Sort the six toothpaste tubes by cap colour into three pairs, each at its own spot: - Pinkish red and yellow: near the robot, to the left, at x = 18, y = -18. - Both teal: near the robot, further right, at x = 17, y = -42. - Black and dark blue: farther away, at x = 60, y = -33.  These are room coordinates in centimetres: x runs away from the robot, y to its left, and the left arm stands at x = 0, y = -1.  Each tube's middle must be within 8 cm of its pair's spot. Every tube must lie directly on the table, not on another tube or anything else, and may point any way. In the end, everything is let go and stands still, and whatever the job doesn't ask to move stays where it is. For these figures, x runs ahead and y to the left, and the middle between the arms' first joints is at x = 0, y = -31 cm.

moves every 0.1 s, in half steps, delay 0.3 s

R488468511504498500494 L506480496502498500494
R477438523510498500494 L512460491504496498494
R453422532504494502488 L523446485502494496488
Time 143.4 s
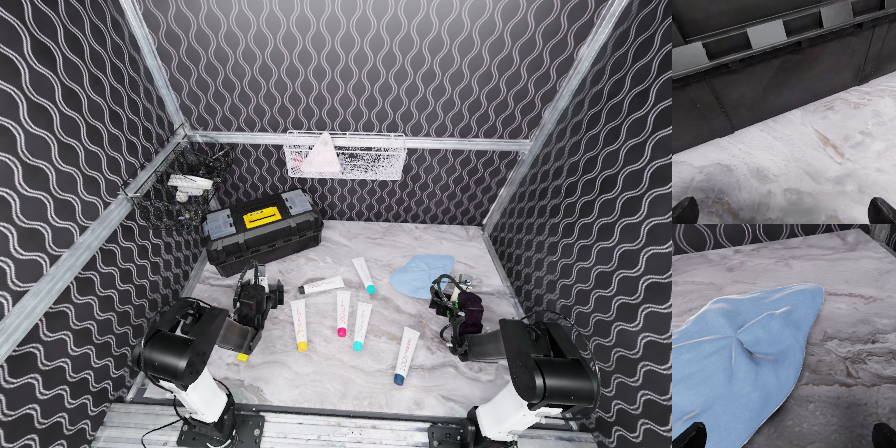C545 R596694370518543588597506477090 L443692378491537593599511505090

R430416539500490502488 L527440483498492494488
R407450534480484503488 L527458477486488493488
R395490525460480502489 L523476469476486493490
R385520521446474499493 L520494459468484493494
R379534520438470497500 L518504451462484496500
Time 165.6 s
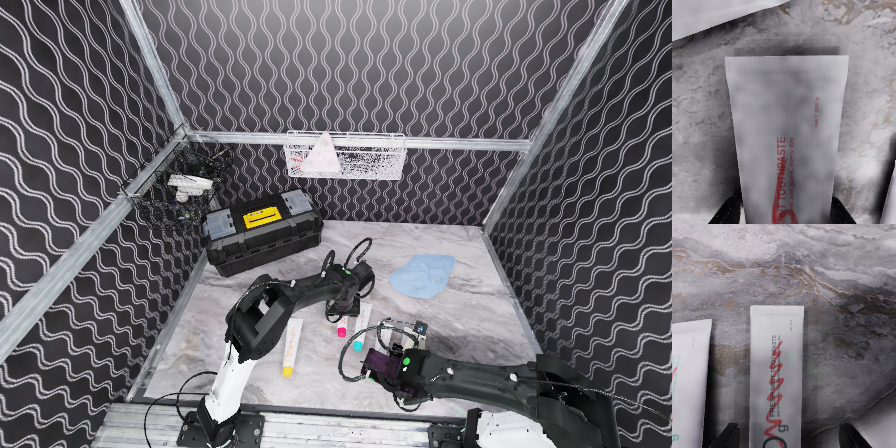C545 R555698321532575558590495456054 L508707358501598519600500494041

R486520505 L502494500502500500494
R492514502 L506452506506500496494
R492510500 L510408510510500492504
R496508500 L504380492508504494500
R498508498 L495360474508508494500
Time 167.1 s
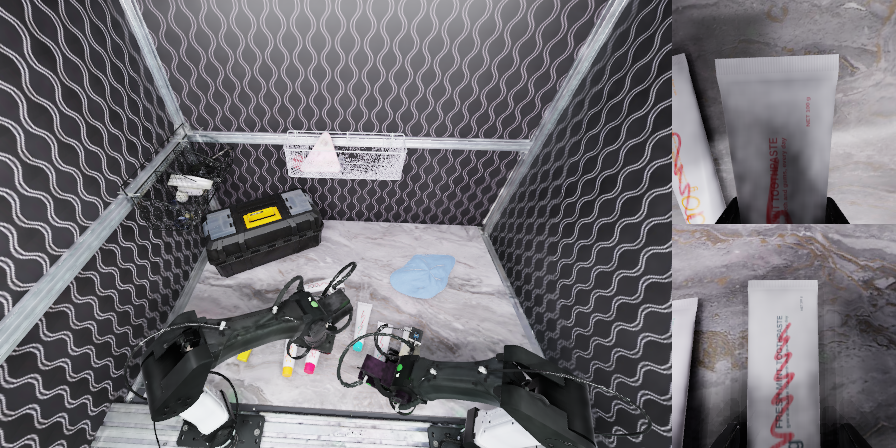C545 R554705321530575559590499456054 L487698325499599516596505473040

L529516513507506488500
L524508509507504488500
L518502505506506490500
L516500501504504494500
L516496501504504494500
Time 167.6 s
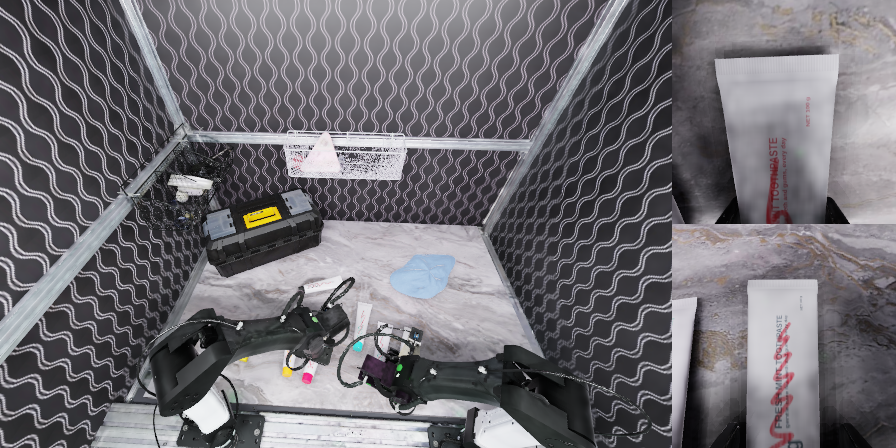C545 R554705321530575559590499456054 L488706325502599517596503472040

L514494501502504494500
L514494501502504494500
L514494501502504494500
L514494501502504494500
L514494501504504494500
L514494499502504494500
L514494499502504494500
L514494501502504494500
L514494501502504494500
L514494499502504494500
R500500500500500500494 L514494499502504494516
R500500500500500500494 L514494499502504494516
R500500500500500500488 L514494499502504494510
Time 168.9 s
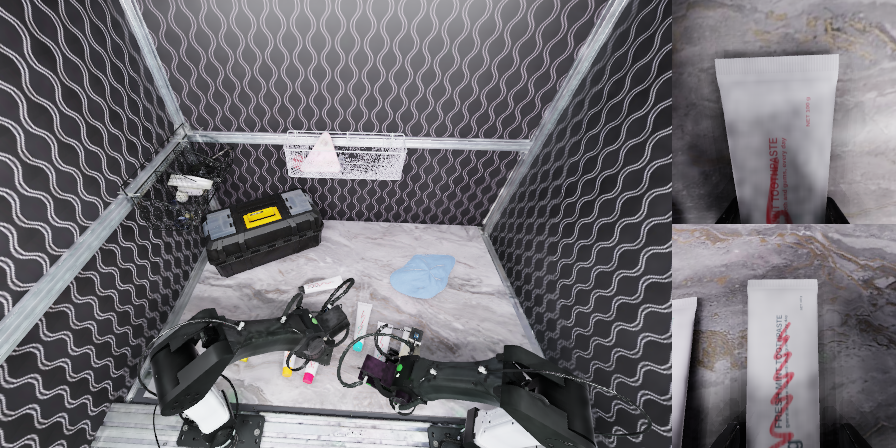C545 R554705321530575559590499456054 L489707326503598518596503471040

R500500500500500498488 L514494499502504494500
R500498500500500498488 L516454505506504490500
R500498500500500498488 L520416509509504486500
R500496502500500498488 L517382527515514485500
R500494502500500498488 L512364543521526485500
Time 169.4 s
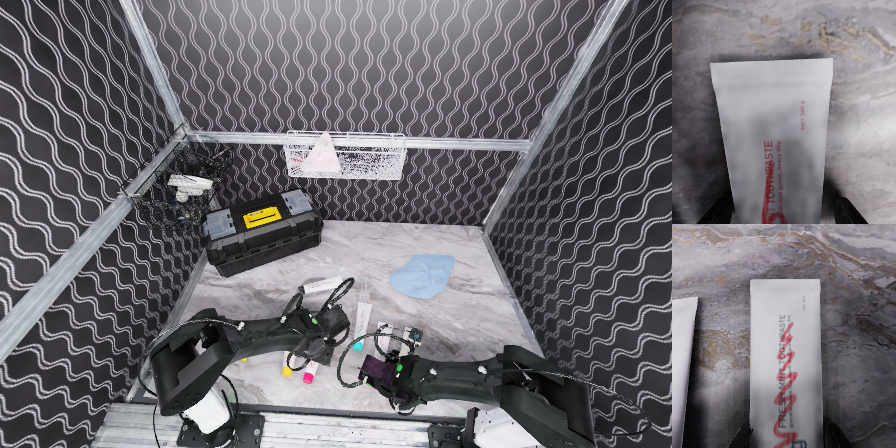C545 R553705321530575559590499456038 L489707326504598518596502471055

R492464506502500504494 L499392566526542489510
R486434511504502510494 L484426583530550493510
R483396527505500512494 L482466589528560495505
R484372545504500510504 L492486590528568491500
R480392587498498500500 L507490600531576483500
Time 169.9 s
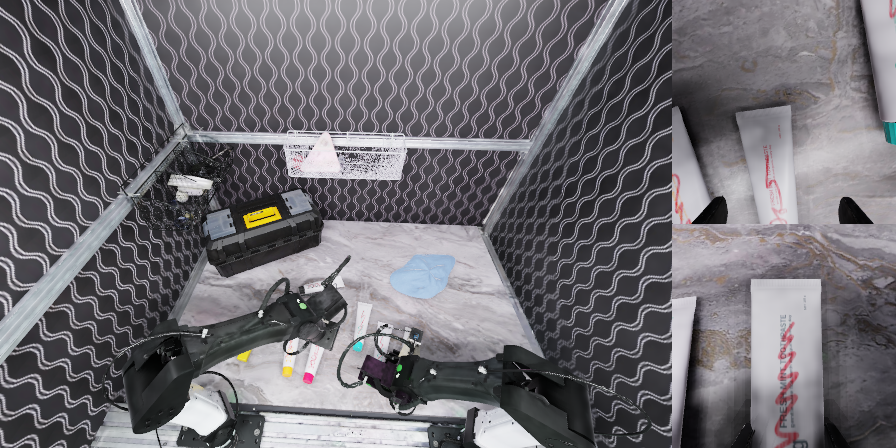C545 R553703321530575559590499456037 L491688336516595528591497458064

R478424621494492490500 L519490609533580478500
R467456648493486486500 L526490619535584472500
R457474660496480490500 L530484623534588466500
R444478673500478496500 L530478625532584462500
R438474683504478502500 L530476623530578461500
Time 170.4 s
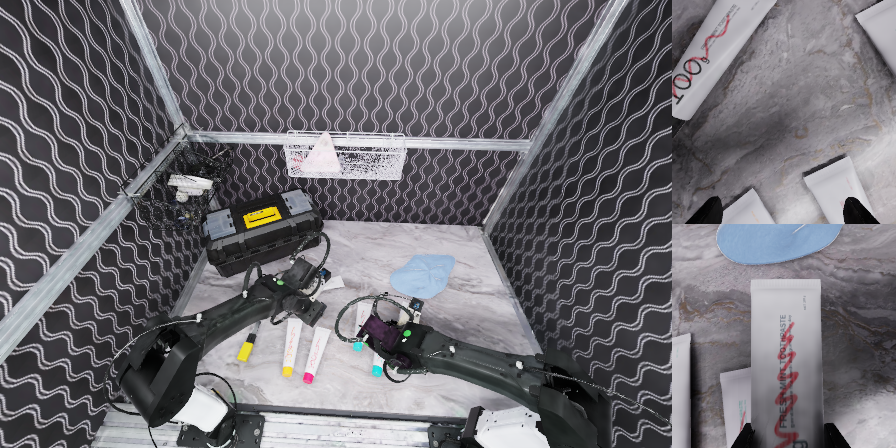C545 R549686339530576558588502453037 L486690355533590530570498429064

R437474685506478504500 L528484595524562467500
R440476681506478504500 L525492567519548473500
R446478677506480504500 L524494535515532481500
R448480675506480502500 L521492523511522485500
R452488664506482502500 L517488513510514490500
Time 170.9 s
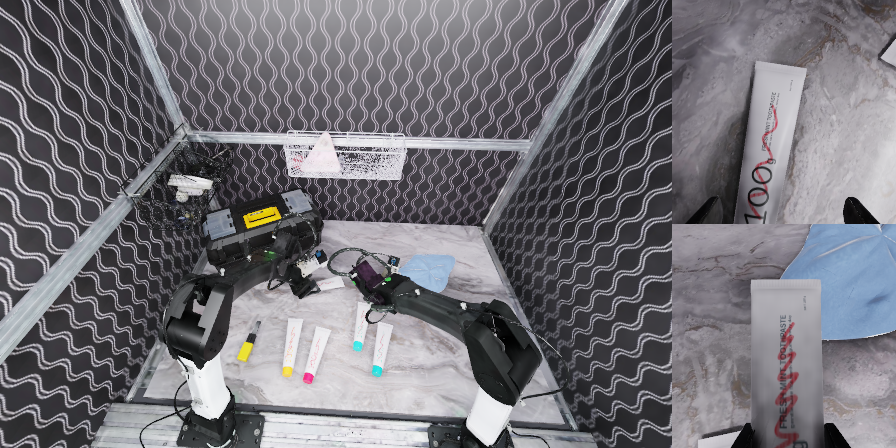C545 R542686368528577557591497458037 L486693376555580522542496410064

R457496652504484502500 L513482515510510490500
R464520634504486500500 L511480514508506490500
R470540622504488500500 L511480516508504492500
R482562581502490498500 L509480516508504492500
R488572551500492498500 L509482516508504492500
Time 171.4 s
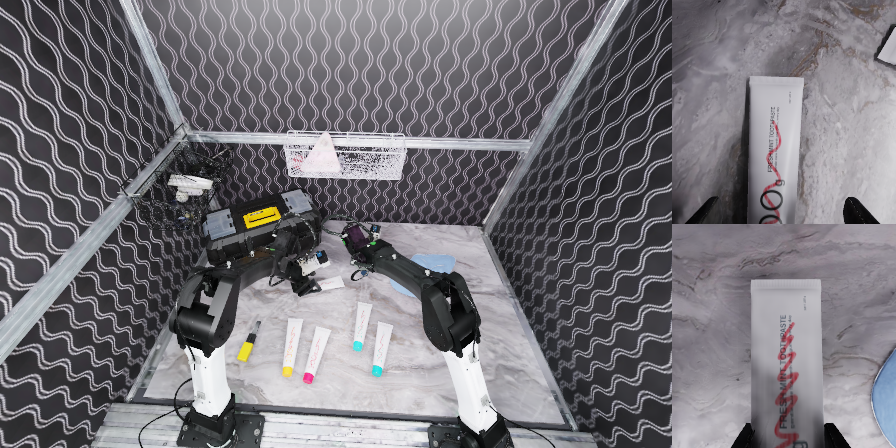C545 R531689404523576560594500465037 L487695378560578518533496406064

R493550526502494498500 L509482514506504492500
R489522529510496502500 L509482514506504492500
R489500531512496505500 L509482514506502492500
R493504526510498506500 L509484512506502492500
R497504522508498504500 L509484512506502492500
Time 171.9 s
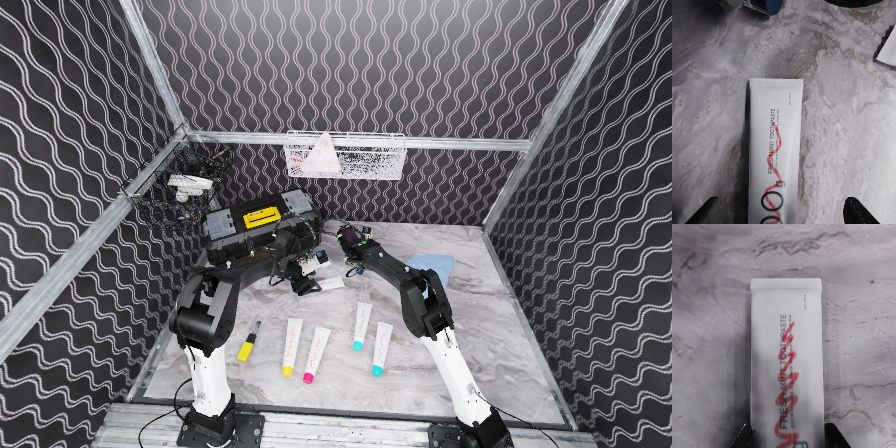C545 R530704411524579557595494468037 L487694378560578518532497405064

R497502520508498504500 L509484512506502492500
R499500518506498504500 L509484512506502492500
R499500518506498502500 L508484510504502492500
R499500516506498502500 L506486510504502494500
R499500516 L504488508504502494500
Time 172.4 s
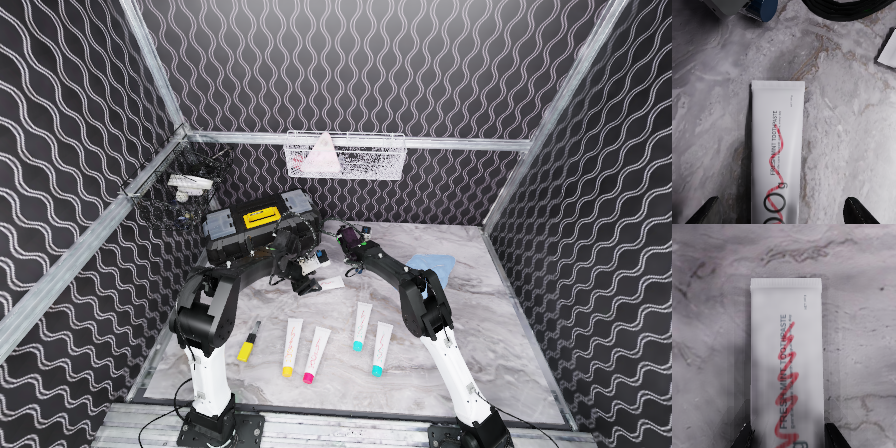C545 R529705412523577559595496468037 L488694378561577519532497405064

R501500516 L504488510504502494500
R503500516 L504488510504502494500
R503500514 L504488508504502494500
R501500514 L504488508504502496500
R501500514 L506488508504502496500
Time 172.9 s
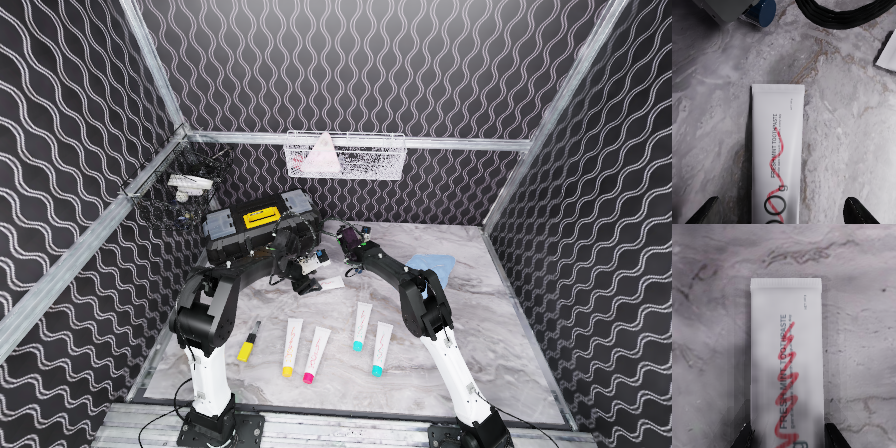C545 R529705412523577560595497468037 L488694378562577519532497405064

R503500514 L504488508504502496500
R503500514 L504488508504502496500
R503500514 L504488508504502496500
R503500512 L504488508504502496500
R503500512 L504488508504502496500
R499500512 L504490508
R498500510 L504492506
R498500510 L502496504
R498500510
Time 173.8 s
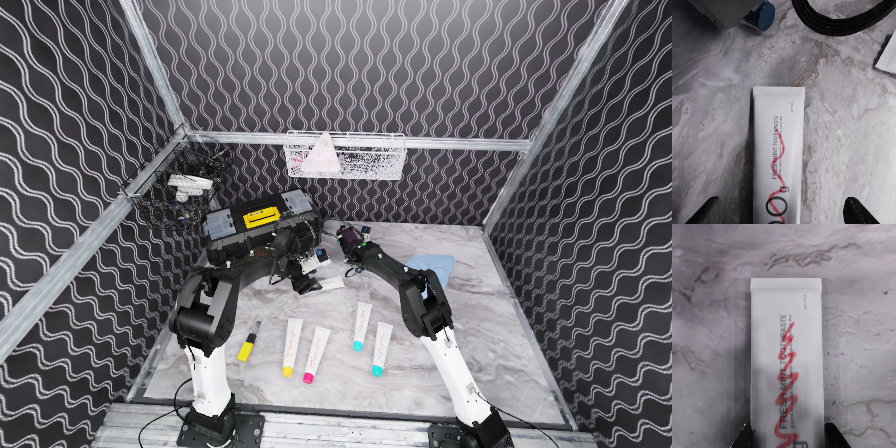C545 R529705413523576561595497469037 L488693379562576519532498405064

R498500510
R498500510
R498500510
R500500510
R500500510
R498500508
R498500508
R498500510
R498500508502498502518
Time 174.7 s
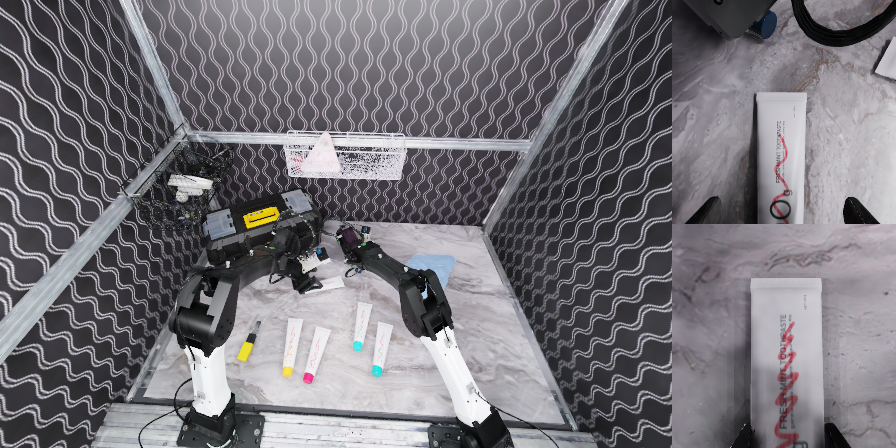C545 R529705413523576561595497469037 L489692380563575519531498405064

R498500508502498502518
R498500508502498502512
R498500508
R496450510506498504500
R495402514510500508500
R493382488504498510500
